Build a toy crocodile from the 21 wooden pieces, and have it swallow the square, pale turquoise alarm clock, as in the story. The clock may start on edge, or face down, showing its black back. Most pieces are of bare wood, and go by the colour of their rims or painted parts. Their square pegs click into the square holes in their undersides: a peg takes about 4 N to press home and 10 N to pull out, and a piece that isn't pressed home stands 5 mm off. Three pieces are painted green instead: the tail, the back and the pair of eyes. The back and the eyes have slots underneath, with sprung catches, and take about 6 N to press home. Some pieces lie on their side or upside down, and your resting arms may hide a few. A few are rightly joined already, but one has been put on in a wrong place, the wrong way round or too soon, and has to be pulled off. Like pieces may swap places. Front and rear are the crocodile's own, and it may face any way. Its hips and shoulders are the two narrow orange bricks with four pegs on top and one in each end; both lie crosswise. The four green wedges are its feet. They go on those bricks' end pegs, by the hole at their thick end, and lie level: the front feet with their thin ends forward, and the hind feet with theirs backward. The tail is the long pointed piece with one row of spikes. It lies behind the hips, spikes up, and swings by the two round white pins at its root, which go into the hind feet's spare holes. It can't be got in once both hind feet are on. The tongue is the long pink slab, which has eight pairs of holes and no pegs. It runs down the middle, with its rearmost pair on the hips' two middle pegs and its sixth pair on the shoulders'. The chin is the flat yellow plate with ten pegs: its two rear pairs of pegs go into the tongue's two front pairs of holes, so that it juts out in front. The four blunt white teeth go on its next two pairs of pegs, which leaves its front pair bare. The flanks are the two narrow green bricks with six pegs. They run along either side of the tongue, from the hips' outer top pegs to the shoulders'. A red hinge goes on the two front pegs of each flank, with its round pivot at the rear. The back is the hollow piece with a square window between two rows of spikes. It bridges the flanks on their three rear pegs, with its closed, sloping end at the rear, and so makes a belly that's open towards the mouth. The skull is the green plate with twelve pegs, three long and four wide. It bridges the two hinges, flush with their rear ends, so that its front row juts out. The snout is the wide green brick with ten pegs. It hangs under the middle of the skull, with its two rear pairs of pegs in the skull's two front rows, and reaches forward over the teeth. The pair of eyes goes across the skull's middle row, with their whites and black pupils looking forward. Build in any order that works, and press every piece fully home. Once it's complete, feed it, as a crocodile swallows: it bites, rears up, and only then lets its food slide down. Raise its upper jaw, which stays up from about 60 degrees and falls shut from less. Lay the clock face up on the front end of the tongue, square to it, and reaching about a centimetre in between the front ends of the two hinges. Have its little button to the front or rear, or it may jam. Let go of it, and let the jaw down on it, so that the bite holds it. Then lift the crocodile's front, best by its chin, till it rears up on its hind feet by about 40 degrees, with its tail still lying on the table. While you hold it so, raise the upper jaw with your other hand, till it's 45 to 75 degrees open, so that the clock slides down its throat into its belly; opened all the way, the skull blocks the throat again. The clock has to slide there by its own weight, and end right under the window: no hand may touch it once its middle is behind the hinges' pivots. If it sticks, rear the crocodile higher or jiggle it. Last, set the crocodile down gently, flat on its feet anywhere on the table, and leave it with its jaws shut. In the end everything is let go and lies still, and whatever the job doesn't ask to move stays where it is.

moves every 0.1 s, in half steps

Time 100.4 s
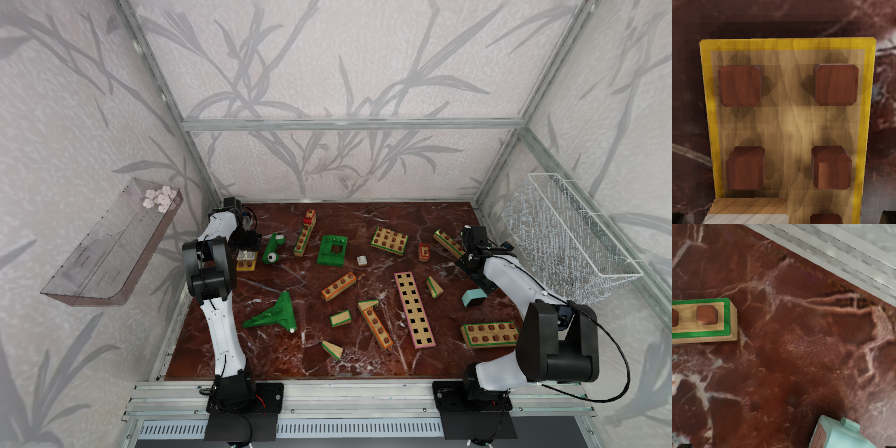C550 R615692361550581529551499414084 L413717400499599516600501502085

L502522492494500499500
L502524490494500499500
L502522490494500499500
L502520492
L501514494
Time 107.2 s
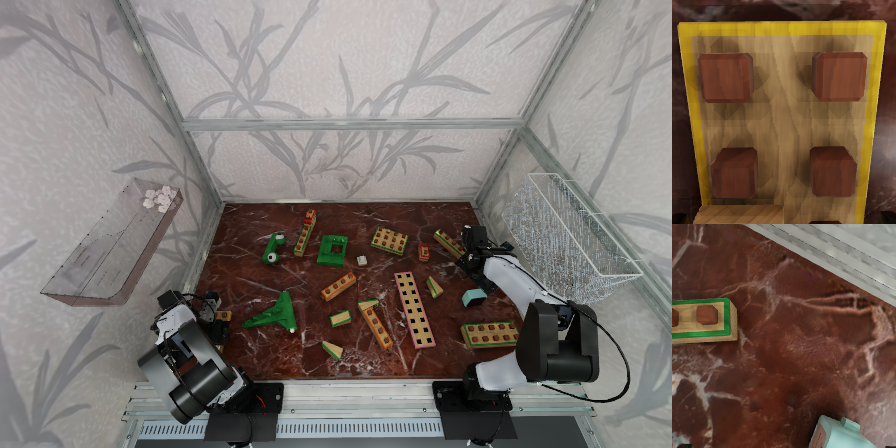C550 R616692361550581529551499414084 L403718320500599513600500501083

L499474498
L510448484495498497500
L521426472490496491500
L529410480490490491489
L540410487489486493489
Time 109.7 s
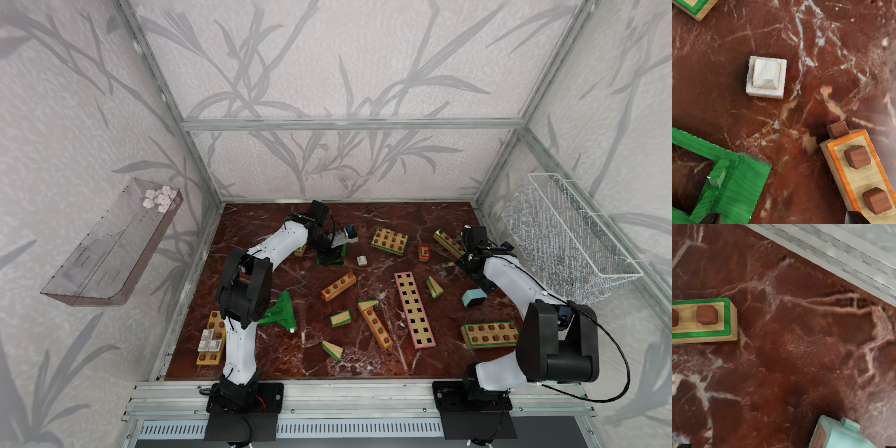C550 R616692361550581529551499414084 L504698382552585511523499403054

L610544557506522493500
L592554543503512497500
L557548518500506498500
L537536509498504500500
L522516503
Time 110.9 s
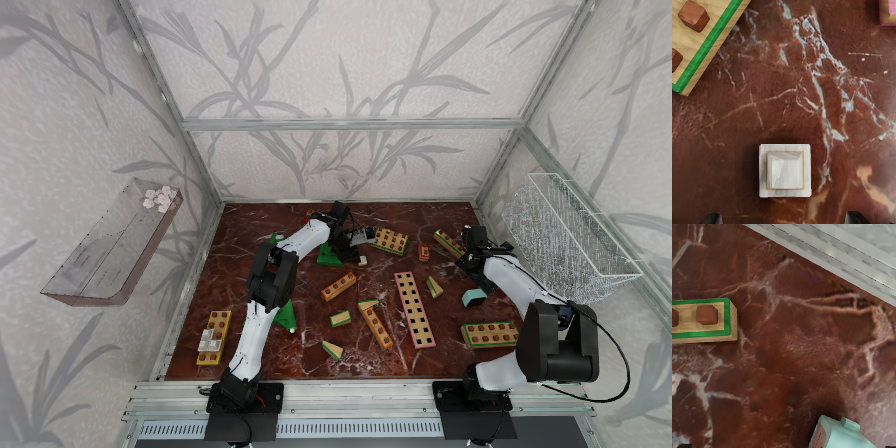C550 R616692361550581529551499414084 L517708388553584507514499401054

L504502501
hold
hold
hold
L506506508505500497500
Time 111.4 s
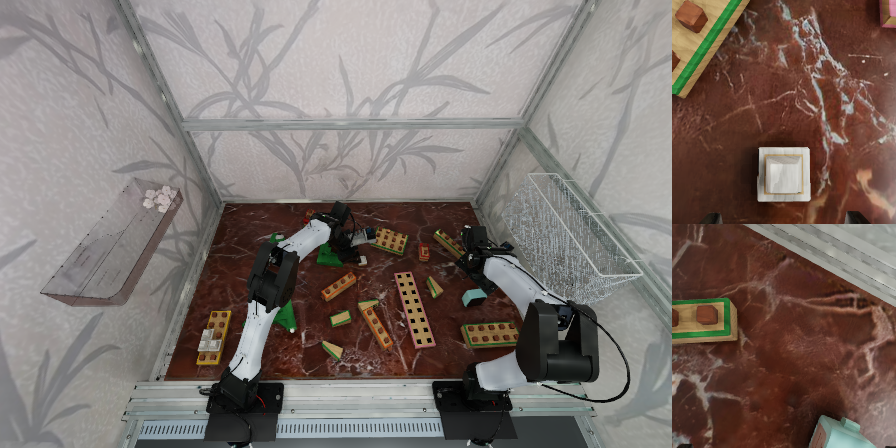C550 R616692361550581529551499414084 L518708388553584507515499401054

L514512512507498496500
L518528511505500495500
L518548502
L514560495
L509562488
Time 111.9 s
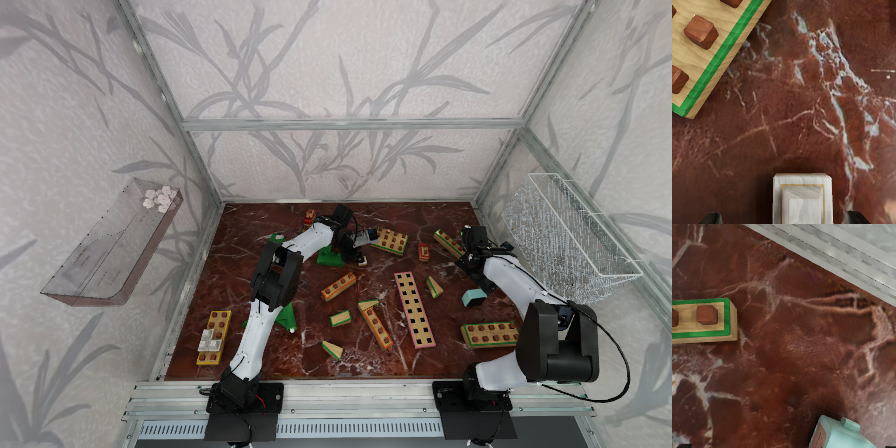C550 R616692361550581529551499414084 L521713391556582510515502401054

L505550487495500503500
L501538488495500503500
L498526489
L496520491
L496516491
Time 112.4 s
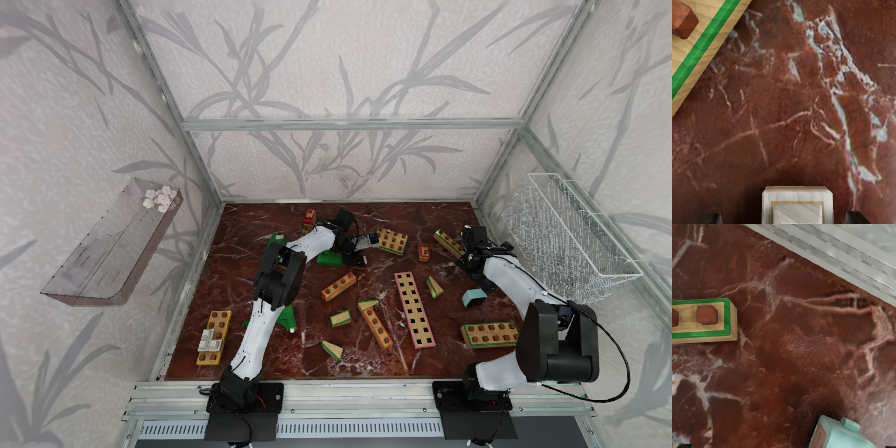C550 R616692361550581529551499414084 L522717390556583509515501401054

L495516488
L495516488
L495516488
L496514491
L497508495
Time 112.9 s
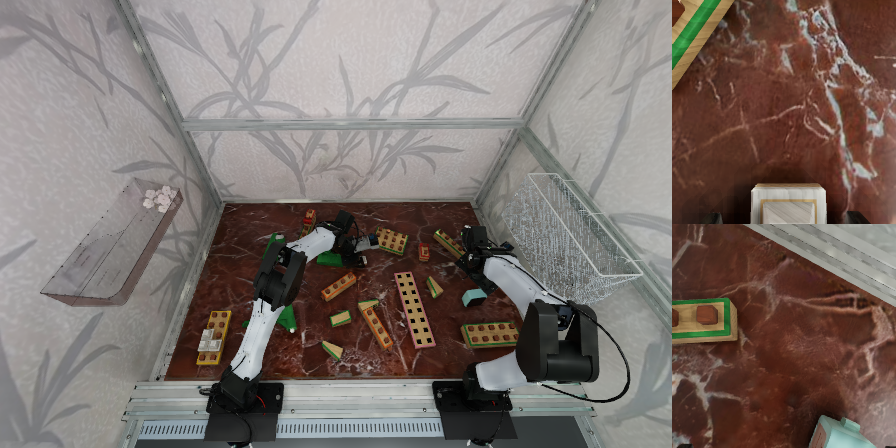C550 R616692361550581529551499414084 L522718389555583508515500401054

L499504498
L498504500
L498504500
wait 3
L498502500500500502460
L498502500500500502460
L498500500500500502464
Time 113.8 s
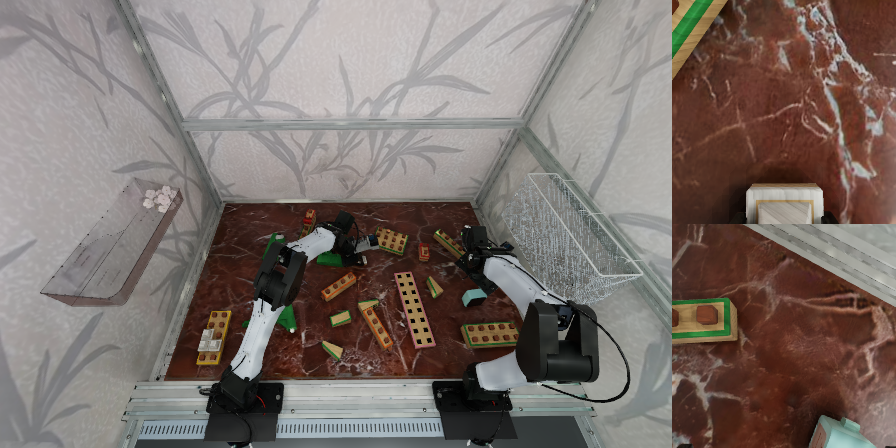C550 R616692361550581529551499414084 L522719389555583508515500401030

L498500501500500502471
L498500500500500502471
L498500500500500502471
hold
hold
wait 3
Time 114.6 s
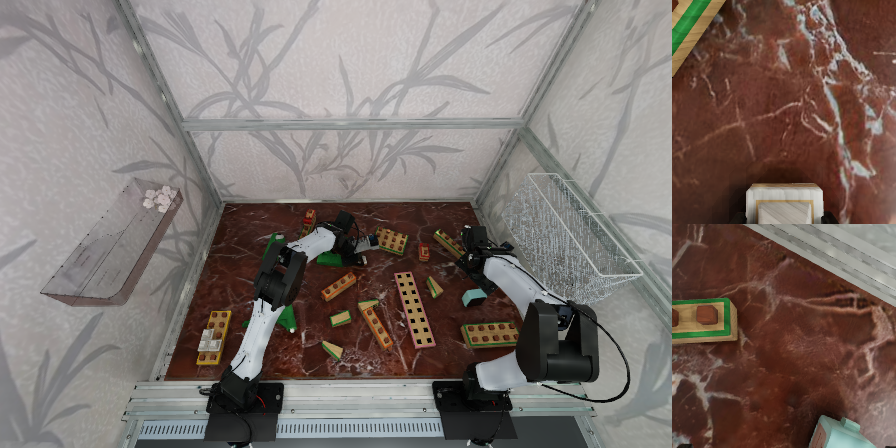C550 R616692361550581529551499414084 L522719389554584508515499401030

hold
L500490502
L500480502
L492458498500498500490
L486436497500496498490
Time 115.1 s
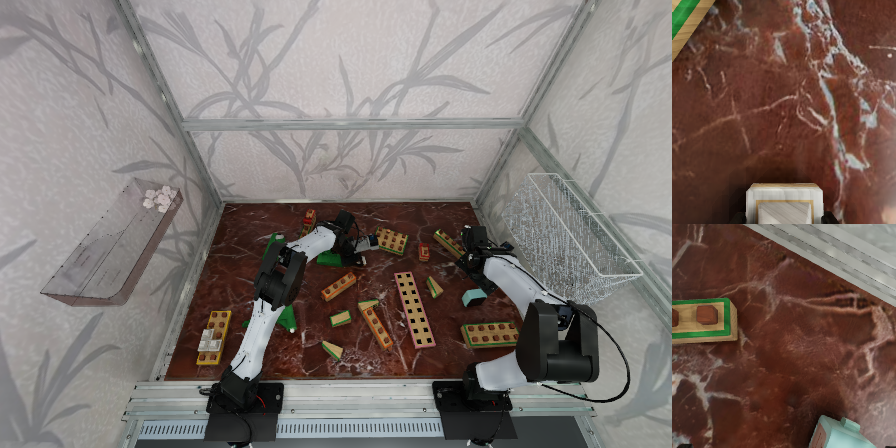C550 R616692361550581529551499414084 L521719388552585506515498401030

L458414494505486495490
L432392492510480492490
L399390482514472491490
L377398489519466488490
L364428483519464490490
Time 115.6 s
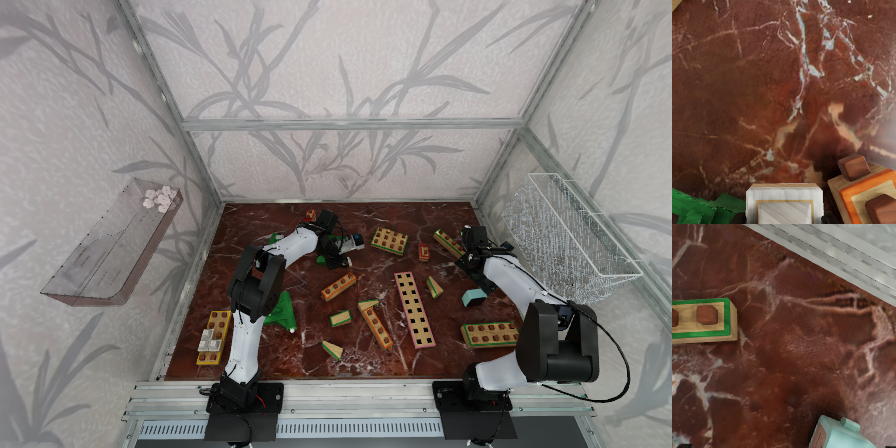C550 R616692361550581529551499414084 L504708380550586511528497404030

L365452480519464490490
L371478479518468492490
L377494480520470493490
L400510490520474493490
L421522495518480494490
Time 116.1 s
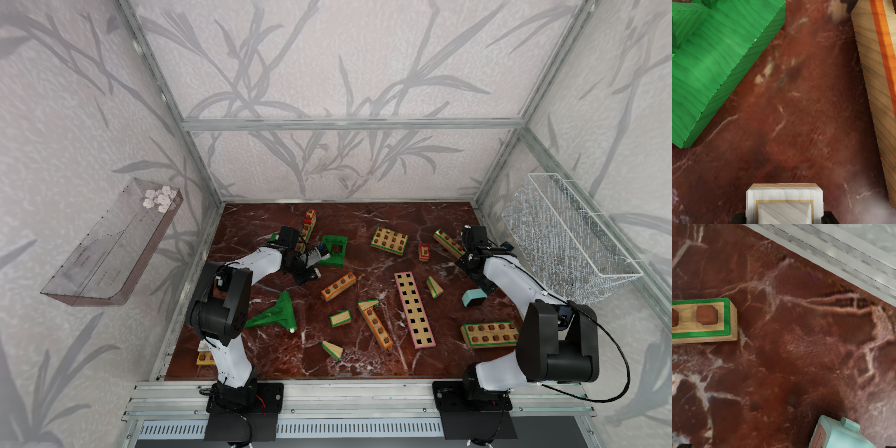C550 R616692361550581529551499414084 L477713370546586521547496412030

L457520506518488494490
L479514509516494494490
L495504513515498496490
L497506514512498495490
L496504509507498496490
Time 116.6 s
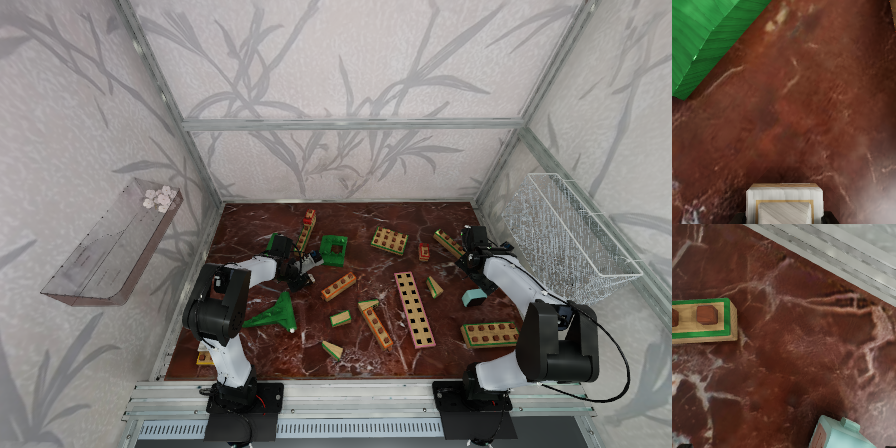C550 R616692361550581529551499414084 L474718369546585525550498414030

L495504505505498497490
L495496503505498497490
L495494503505498497490
L495494503505498497490
L495494503505498497490
L495494503505498497490
L495494503505498497490
L495494503505498497490
L495494503
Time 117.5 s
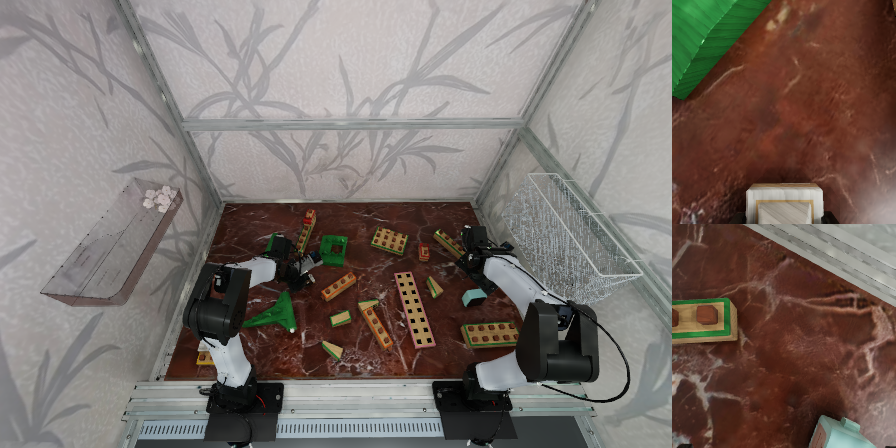C550 R616692361550581529551499414084 L474719369547585525550498414030

L495494503
L495494503
L495494503
L498494501
L501494502
